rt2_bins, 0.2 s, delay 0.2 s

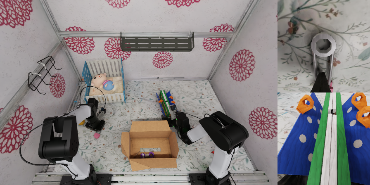R 385 -152 16, 84 24 -48, 28 -96 0, 91. L 282 322 18, -1 0 -100, -28 -96 0, 0. Camera -57 52 803, 64 1 -77, -1 -100 -1

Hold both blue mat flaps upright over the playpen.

0 129 129 128 126 129 128 113 128 128 128 128 128 128 202
